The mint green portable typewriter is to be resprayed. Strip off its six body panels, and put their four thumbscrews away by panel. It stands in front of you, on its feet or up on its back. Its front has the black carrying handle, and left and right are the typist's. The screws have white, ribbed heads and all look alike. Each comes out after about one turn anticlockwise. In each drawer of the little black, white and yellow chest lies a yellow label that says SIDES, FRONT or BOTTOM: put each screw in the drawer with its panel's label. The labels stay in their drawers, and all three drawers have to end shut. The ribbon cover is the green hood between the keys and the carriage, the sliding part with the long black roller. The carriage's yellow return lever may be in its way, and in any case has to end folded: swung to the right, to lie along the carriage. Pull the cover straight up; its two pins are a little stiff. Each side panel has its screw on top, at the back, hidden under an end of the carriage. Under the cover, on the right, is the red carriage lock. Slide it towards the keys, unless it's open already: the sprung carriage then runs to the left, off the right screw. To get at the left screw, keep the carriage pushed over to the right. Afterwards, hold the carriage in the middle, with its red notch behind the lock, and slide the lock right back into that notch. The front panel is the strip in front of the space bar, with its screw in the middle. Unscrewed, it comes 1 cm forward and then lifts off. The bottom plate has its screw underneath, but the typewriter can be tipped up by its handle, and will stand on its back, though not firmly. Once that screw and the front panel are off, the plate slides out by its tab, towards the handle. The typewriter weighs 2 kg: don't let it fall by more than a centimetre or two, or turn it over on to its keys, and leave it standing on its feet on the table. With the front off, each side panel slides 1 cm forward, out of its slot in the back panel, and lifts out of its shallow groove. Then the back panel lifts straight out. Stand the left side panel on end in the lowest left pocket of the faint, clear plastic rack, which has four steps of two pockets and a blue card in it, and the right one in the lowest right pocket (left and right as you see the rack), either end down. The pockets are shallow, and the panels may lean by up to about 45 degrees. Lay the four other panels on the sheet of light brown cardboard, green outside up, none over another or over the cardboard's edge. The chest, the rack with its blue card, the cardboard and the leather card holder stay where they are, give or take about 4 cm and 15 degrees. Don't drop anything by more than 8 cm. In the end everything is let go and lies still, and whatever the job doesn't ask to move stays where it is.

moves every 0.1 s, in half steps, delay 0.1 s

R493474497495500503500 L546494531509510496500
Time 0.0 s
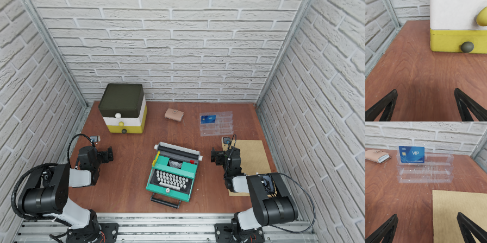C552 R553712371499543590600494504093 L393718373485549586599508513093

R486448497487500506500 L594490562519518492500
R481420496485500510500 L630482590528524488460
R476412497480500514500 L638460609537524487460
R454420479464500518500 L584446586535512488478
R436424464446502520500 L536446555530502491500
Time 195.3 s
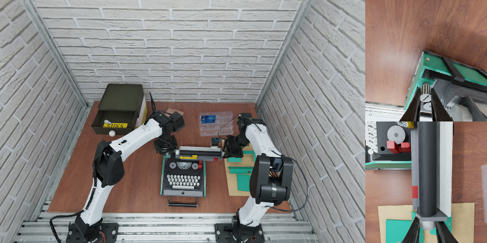C552 R551703354465594501504500600022 L482706357503600498591498541018

R498502497 L495502506496334505490
R498502497 L495502506499380506490
R498502497 L495502506499424506490
R498502497 L493480505506458501490
R498502497 L492458506510476498490
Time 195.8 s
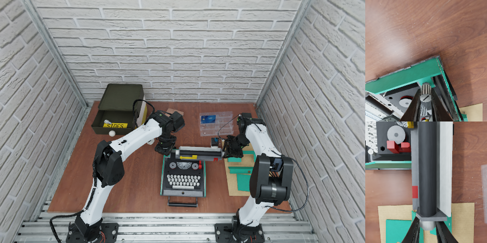C552 R551703354465594501504500600022 L482706357504600499540500592018

R498502497 L493458505510488498490
R496502498 L492464506509494499490
R496502498 L492482506506496501490
R498502497 L492502506503498505490
R498502497 L493506505502498506490
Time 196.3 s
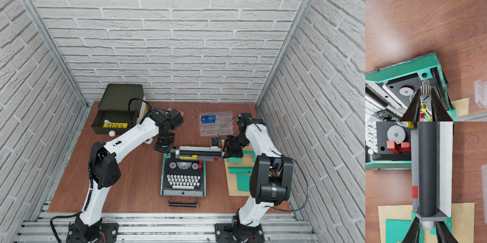C552 R551703354465594501504500600022 L482700357507600503533495594018

R498502497 L493506505502498506490
R498502497 L493506505502500506490
R498502497 L493506505
R498502497 L495504503
R496502498 L497504502
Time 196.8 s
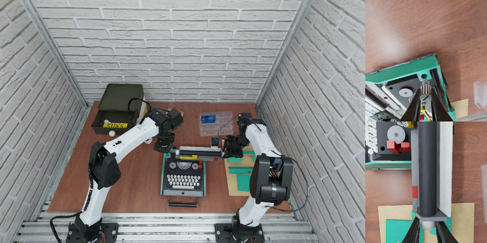C552 R551703354465594501504500600022 L482700358506600504532494594018

R496502498 L498504501
R498502497 L501506502
R498502497 L500508500
R498502497 L502508499
R496502498 L502508499
R498502497 L502508499
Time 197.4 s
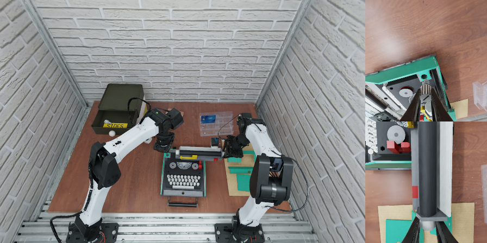C552 R551703354465594501504500600022 L481700358505600504532494594018

R498502497 L500506500
R498502497
R496502498
R496502498
R498502497 L492460503514500488490
R498502497 L483420507529498475490
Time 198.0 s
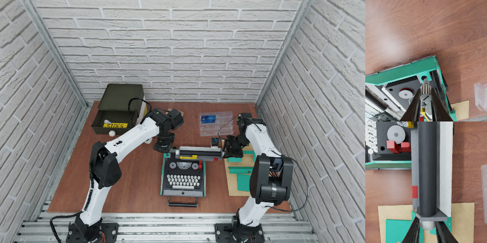C552 R551703354465594501504500600022 L481701358505600504533495594018

R498502497 L447386525535494476490
R496502498 L419354549540488477490
R496502498 L396354572537482484490
R498502497 L382376572531480496490
R498502497 L376392564526482502490
